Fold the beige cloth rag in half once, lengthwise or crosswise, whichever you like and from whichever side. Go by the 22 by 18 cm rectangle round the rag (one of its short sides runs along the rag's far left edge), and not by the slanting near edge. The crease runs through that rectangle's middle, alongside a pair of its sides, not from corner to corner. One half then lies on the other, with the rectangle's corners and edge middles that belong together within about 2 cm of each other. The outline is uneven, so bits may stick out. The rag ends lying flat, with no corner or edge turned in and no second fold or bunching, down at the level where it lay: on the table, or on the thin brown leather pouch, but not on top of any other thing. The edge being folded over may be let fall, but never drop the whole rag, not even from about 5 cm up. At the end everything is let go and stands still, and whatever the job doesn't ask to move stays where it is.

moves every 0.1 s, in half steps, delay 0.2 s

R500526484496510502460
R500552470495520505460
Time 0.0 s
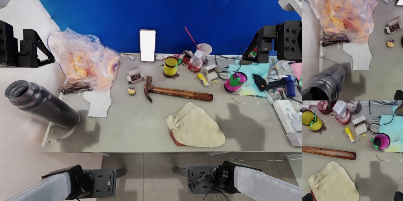C564 R571560309500588547600500501095 L434558303500588548600499502095

R501570456491528507460
R500542468499524504476
R501536474500526504487
R501546472501530506500
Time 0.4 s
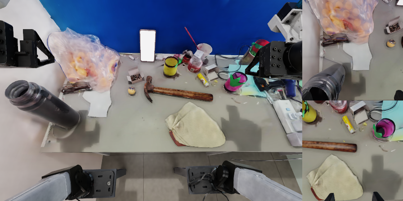C564 R571570303501591541600502494039 L434558303500588548600499502095

R499560462495534507500
R499564458493538509500
R501562462495540509500
R502558466495538507500
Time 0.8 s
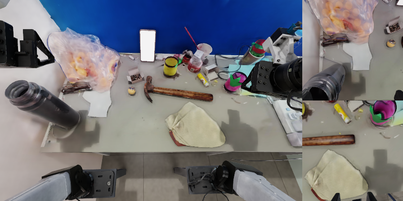C564 R570579297503593537598504480032 L434558303500588548600499502095

R502560464495540507500
R502560464495542507500
R502552468495536507500
R502552466493540507500
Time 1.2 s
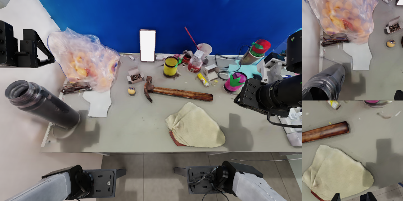C564 R570591291506595531593506463032 L434558303500588548600499502095

R502558466493544509500
R502546469495536507500
R502548468493540507500
R504550467491544507500
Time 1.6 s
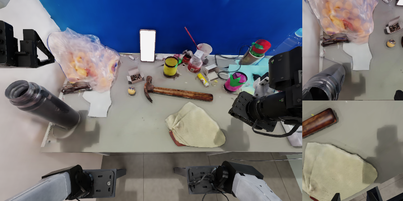C564 R570601284507597524584508446032 L434558303500588548600499502095

R503562459487552510500
R503564455485554510500
R503558459487556510500
R506550465487554508500
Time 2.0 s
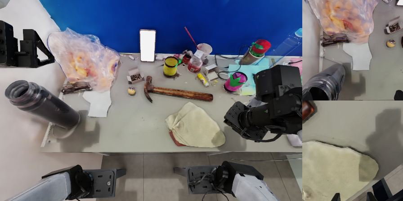C564 R569610279506598516572507431032 L434558303500588548600499502095

R505534475491542505500
R503528479491538507500
R502526480491536507500
R501526476489534507500
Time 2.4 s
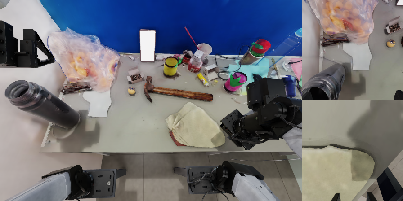C564 R569618275505599510554505416032 L434558303500588548600499502095

R497522478489528507500
R498518480491526507500
R496516480491526507500
R495518478489526507500
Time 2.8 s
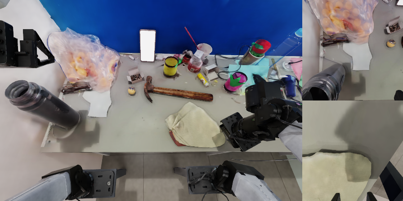C564 R570622273504600506541503409032 L434558303500588548600499502095

R495518478489526509500
R495516478489524509500
R494510483491518507500
R494506487493512505500
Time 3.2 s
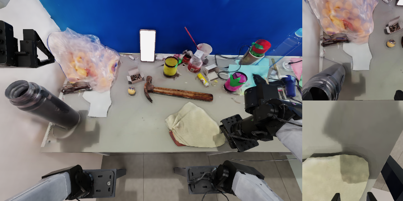C564 R570624272502600502531502405032 L434558303500588548600499502095

R494504487494508503500
R494502487494506503500
R494502485494504503500
R494502485494504503500
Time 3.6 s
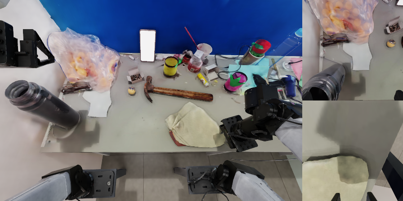C564 R570625271501600502526501404032 L434558303500588548600499502095

R494502485494502503500
R494502487494502503500
R497500490
R497500492
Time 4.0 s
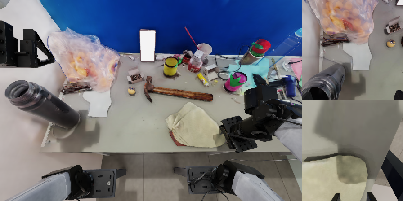C564 R570625271501600501525500403032 L434558303500588548600499502095

R498500496
hold
hold
hold
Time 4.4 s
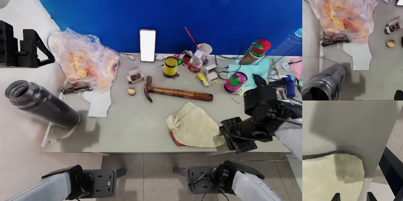C564 R569625270500600499524499403032 L434558303500588548600499502095

hold
R501514494
R501528490
R501534488
R504528498
R507516509510498497500
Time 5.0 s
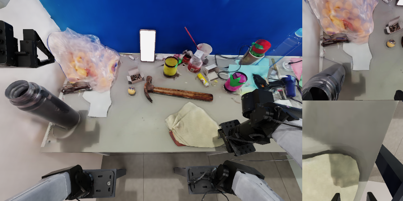C564 R569628267499600496524496403032 L434558303500588548600499502095

R508514515510498497500
R508514515508498497500
R508518515506498499500
R506518513506498499500
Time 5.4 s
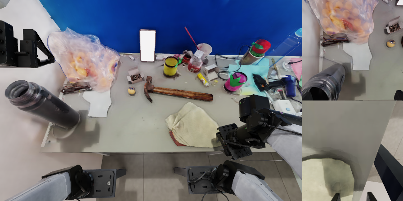C564 R569631265499600496523497403032 L434558303500588548600499502095

R506518513506498499500
R506516513506496497500
R506510513506496497468
R506506513506498497468
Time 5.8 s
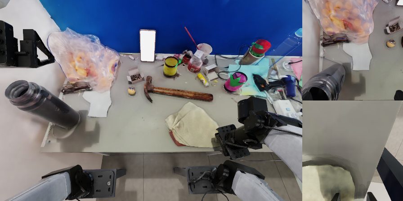C564 R569634265499600497523497403032 L434558303500588548600499502095

R505506505502498498488
R505504505502498498492
R505504505502496498492
R505502505502498498492
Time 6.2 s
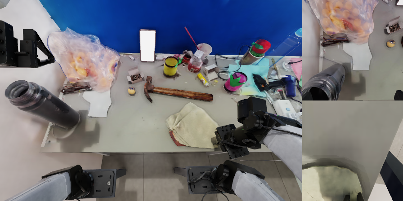C564 R569635266499600498523498403009 L434558303500588548600499502095

R505502505
R503502506
R503502506
R503500506
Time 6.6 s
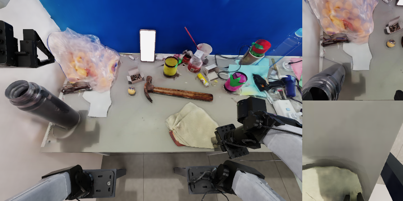C564 R569635266499600498523498403009 L434558303500588548600499502095

R504500503
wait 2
R499482506500496484492
R495464509500494468492
R494448513499492456492
R495438511498496452492
R500430504494498454492
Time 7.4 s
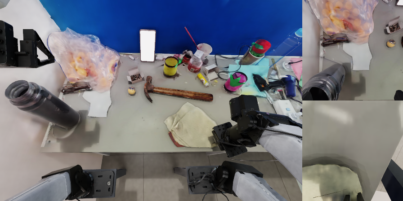C564 R568633268508600499531497405009 L434558303500588548600499502095

R502426500490498455492
R502422500487498459492
R502420500485496464492
R500420504484498470492
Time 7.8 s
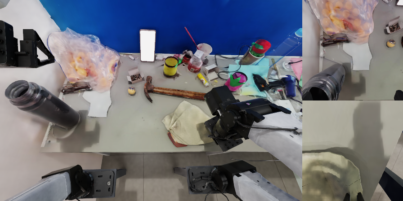C564 R564625273528596502540490409009 L434558303500588548600499502095

R499422506483498474492
R493428511483500478492
R488434514483500480492
R496452500486502484492
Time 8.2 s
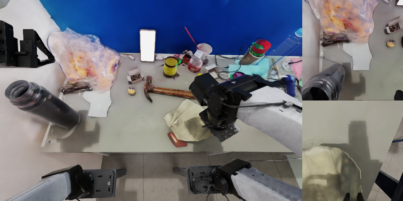C564 R561615278539592500543481411009 L434558303500588548600499502095

R506466487488502487492
R517476476491504489492
R515478476493504491492
R514478480495504491492
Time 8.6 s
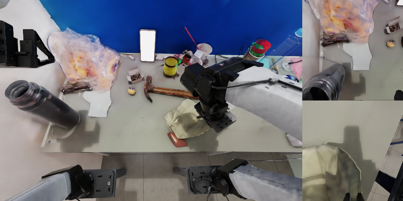C564 R558611282543590497543476413009 L434558303500588548600499502095

R512478480495504493492
R510480483495502493492
R508484487495500495492
R507490489
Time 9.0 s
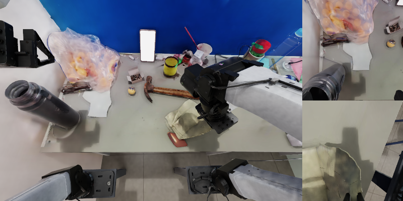C564 R559609281545589495541474413009 L434558303500588548600499502095

R503494494
R502496498
hold
hold
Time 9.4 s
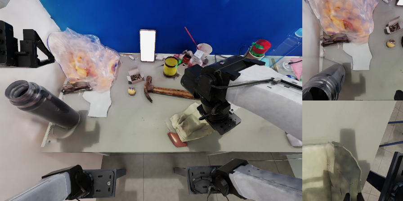C564 R560608279547588493540472413009 L434558303500588548600499502095

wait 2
R484496520
R470490538498498498492
R460498553494500497492
R458512554489502493492
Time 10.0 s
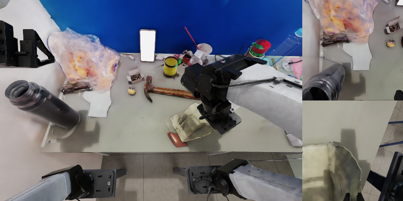C564 R559607281547588495541473413009 L434558303500588548600499502095

R463528545485504492492
R463534543485504490492
R464540539483504490492
R466546538482502488492
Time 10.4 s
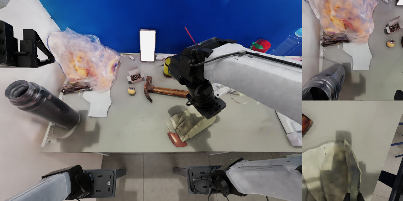C564 R552607291549586492541468414009 L434558303500588548600499502095

R472546532482496488492
R477544525485494490492
R482536518485492490492
R489526509489494493492
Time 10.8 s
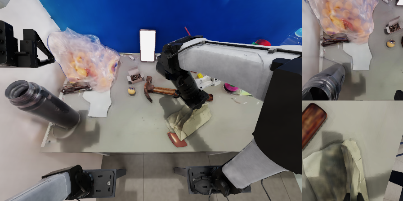C564 R546614298554583486540460417009 L434558303500588548600499502095

R491522509489492495492
R493522507487490496492
R493524509487488496492
R493526507487488496492
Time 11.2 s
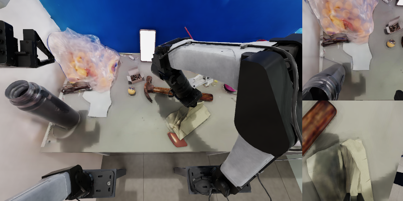C564 R544616301556581485541457419009 L434558303500588548600499502095

R495524505487488496492
R493524507487488496492
R491524509488488498492
R495522505490490497492
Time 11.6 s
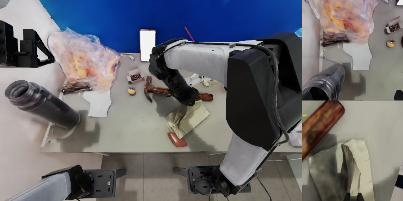C564 R543618303558580486545454423009 L434558303500588548600499502095

R498520500492494497492
R500518498492496497492
R500518498494498497492
R500516496494498497492
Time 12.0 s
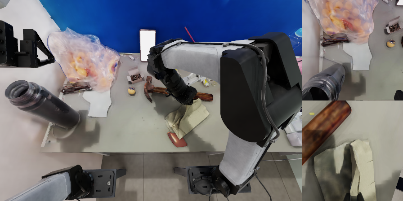C564 R542619304559580486547453425009 L434558303500588548600499502095

R500516496494498497492
R500514496494498499492
R500510496
R500508496
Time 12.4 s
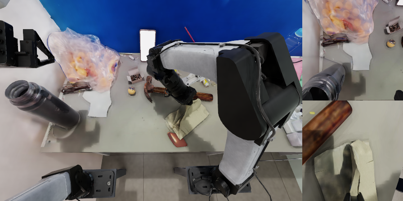C564 R542620304560579486547451427009 L434558303500588548600499502095

R500508496
R500506496
R500506496
R500506496
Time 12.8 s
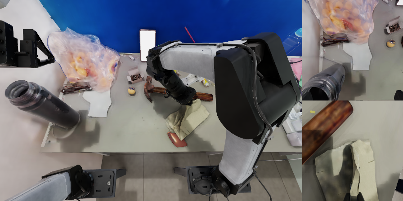C564 R542620304560579486548450428009 L434558303500588548600499502095

R500504498
R500504496
R500504498
R500504498
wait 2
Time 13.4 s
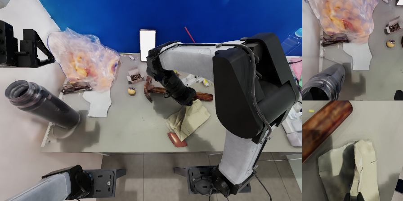C564 R542621304560578485548450428009 L434558303500588548600499502095

hold
R500496500
R500496500
R500496500
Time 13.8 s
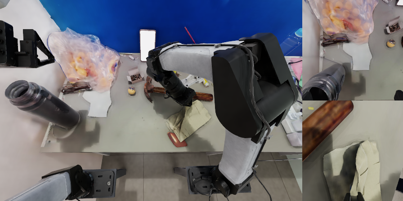C564 R542621304560579484548450428009 L434558303500588548600499502095

R499498504502500500532
R497498506502500500532
R495496509502500500540
R494496513500500500540
R486486520502494514540
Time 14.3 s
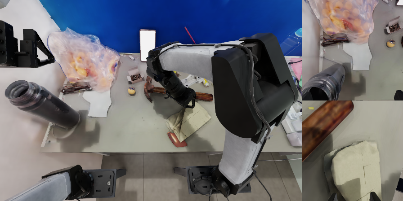C564 R542622304560579484548450428043 L434558303500588548600499502095

R483476524504488530526
R481454523505480542511
R481428527510478551500
R485406522511476553500
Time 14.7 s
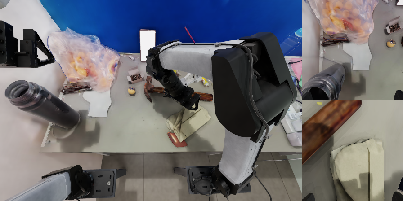C564 R540622305554583485553452430092 L434558303500588548600499502095

R486402516509474553500
R485410512507472554500
R485414508507472554500
R488438503505478538500
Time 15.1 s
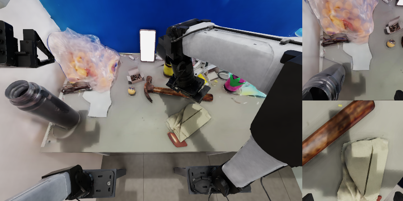C564 R538610308532594493569472434094 L434558303500588548600499502095

R488458501503484524500
R490476499501490512500
R492482501503494508500
R497482504505496505500
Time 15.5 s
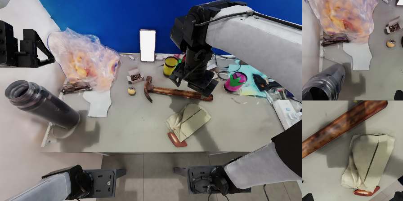C564 R537603309516599495578485440094 L434558303500588548600499502095

R499482506506498503500
R499482506506498503500
R501484506506500501500
R500488504
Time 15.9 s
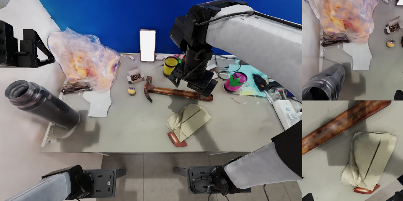C564 R536602308514599495580486441094 L434558303500588548600499502095

R502494502
hold
hold
hold
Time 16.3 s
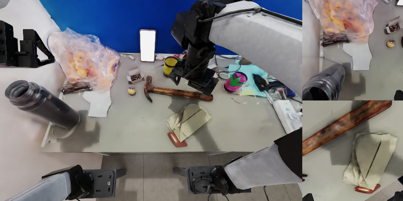C564 R536600309513599497580488441094 L434558303500588548600499502095

hold
hold
hold
hold
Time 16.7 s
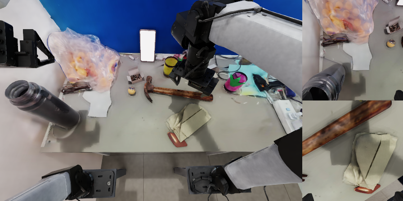C564 R536600309513599497580488441094 L434558303500588548600499502095

hold
hold
hold
hold
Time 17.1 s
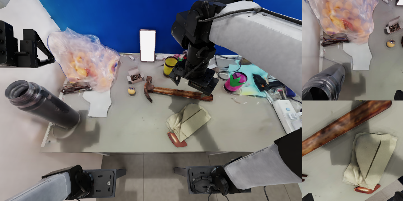C564 R536600309513599497580488441094 L434558303500588548600499502095

hold
hold
hold
hold
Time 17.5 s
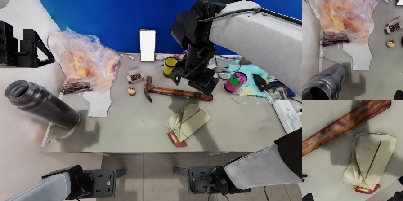C564 R536600309513599498580488441094 L434558303500588548600499502095

done
